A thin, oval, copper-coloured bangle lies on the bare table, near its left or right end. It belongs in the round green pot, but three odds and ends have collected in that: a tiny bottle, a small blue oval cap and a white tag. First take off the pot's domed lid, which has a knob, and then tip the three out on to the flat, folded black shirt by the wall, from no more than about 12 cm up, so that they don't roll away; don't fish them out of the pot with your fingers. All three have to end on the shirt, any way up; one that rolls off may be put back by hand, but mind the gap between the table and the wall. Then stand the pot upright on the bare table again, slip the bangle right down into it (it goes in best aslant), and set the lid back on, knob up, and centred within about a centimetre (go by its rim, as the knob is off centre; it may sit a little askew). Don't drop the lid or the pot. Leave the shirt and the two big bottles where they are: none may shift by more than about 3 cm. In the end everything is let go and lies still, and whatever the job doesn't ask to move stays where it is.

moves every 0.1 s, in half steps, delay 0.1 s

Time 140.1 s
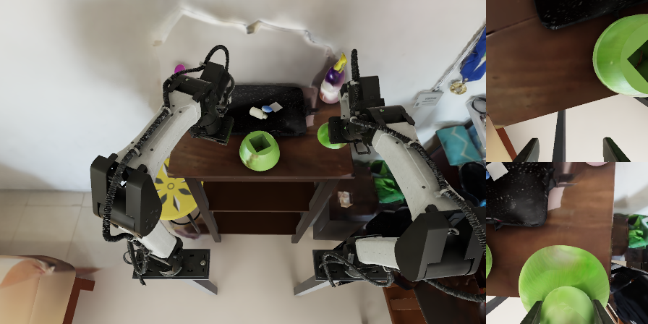C563 R558676361495588546600502507039 L474675358509597522596497472051

R452504505492504495490 L432458500530502496500
R445502506494504494490 L432460502530502496500
R429504507492500493490 L418464495530502494500
R448506503492502493490 L438464498526502494500
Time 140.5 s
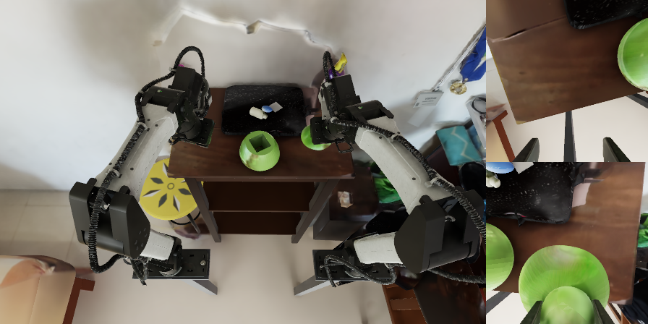C563 R546676361493590544599502511039 L462672356510594531596498474051

R452506505492504493490 L442462496526504494500
R448504503494502494490 L440464496528506494500
R429506505495500492490 L426466491528504494500
R446506502494500494490 L444466494526504496500
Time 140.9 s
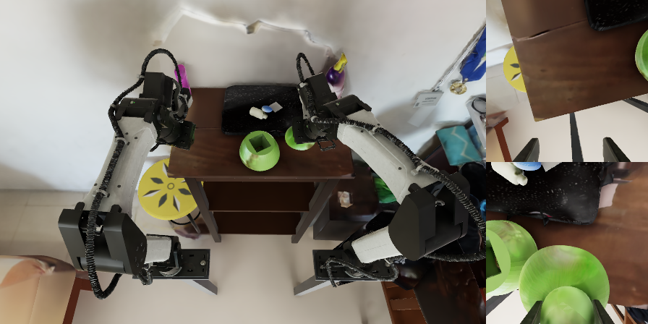C563 R535677362492591541599503515039 L451671355512591539597498476051

R450508505493502491490 L476468500522508497500
R448508505493502491490 L498474504518510497500
R435508508495500492490 L502480502514508497500
R446510500495498492490 L500480502512504499500
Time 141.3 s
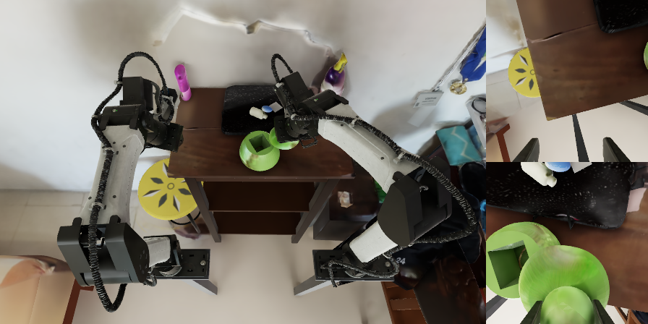C563 R523677363490591539598503518039 L448669355514590542596497473051

R460510499495502492490 L498478502512502499500
R470508502495502490490 L496478502512500499500
R470508504495502490490 L496480502512500499500
R472510502495502490490 L496486502508500501500
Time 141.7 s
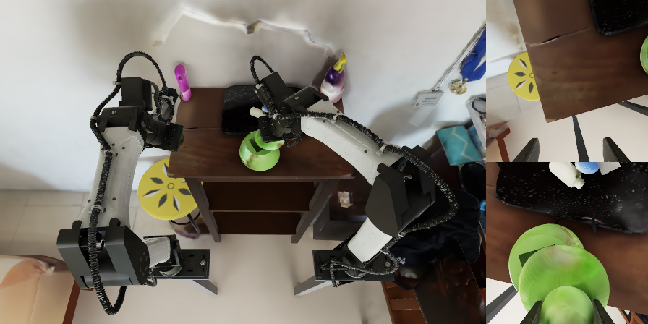C563 R515677363489592537598504521039 L448667355515588545596498472051

R482510499495502490490 L498494502
R488510499497502490490
R492510499497502490490
R490510501497502490490
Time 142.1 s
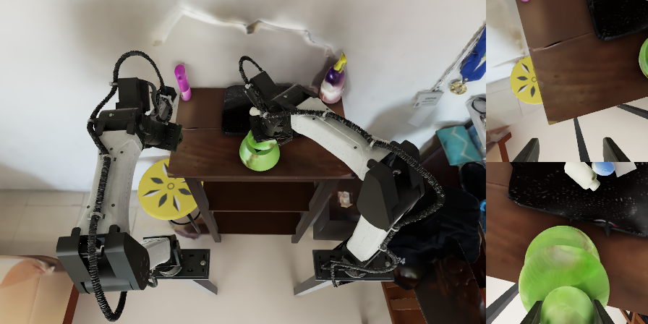C563 R511678363488593536597504522039 L448666355515587547596499471051

R490510501497502490490
R490512501497502490490
R496512500497502490490
R502512500499504490490
